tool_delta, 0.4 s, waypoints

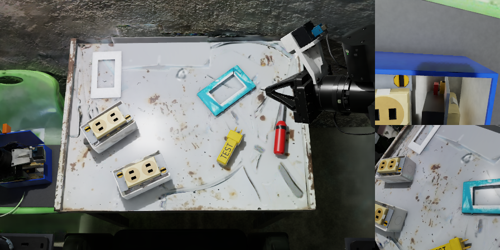R 128 661 278, -76 58 29, 61 49 62, 0. L -524 1177 251, 28 96 -8, 17 -12 -98, 45. Camera 1504, -3 95 31, 100 3 0

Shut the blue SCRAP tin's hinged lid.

R500500500500500500500 L514508439511505480501
